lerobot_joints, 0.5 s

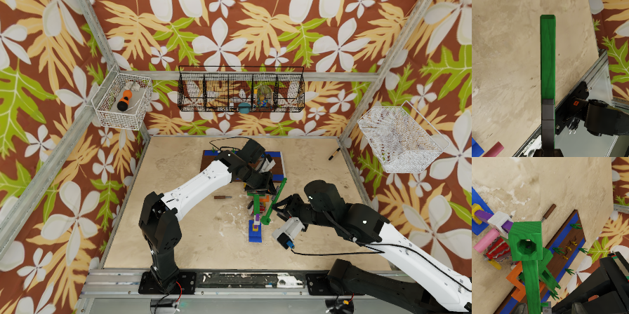R joints 48 54 60 -48 -8 -98, 173 -77 252, 39 64 -67, 34 57 75, 30. L joints -44 104 98 -53 36 -31, 254 -73 226, -11 -71 -69, -34 -63 70, 8. Camera -109 64 874, 63 0 -78, 0 -100 1
{"right_j1.pos": 47.8, "right_j2.pos": 53.5, "right_j3.pos": 60.3, "right_j4.pos": -47.9, "right_j5.pos": -7.9, "right_j6.pos": -97.8, "right_grip.pos": 33, "left_j1.pos": -43.7, "left_j2.pos": 103.6, "left_j3.pos": 98.4, "left_j4.pos": -53.2, "left_j5.pos": 35.6, "left_j6.pos": -31.4, "left_grip.pos": 8}

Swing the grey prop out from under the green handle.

{"right_j1.pos": 47.3, "right_j2.pos": 52.4, "right_j3.pos": 61.9, "right_j4.pos": -53.8, "right_j5.pos": -8.3, "right_j6.pos": -99.1, "right_grip.pos": 33, "left_j1.pos": -43.7, "left_j2.pos": 103.6, "left_j3.pos": 98.4, "left_j4.pos": -53.2, "left_j5.pos": 35.6, "left_j6.pos": -31.3, "left_grip.pos": 0}
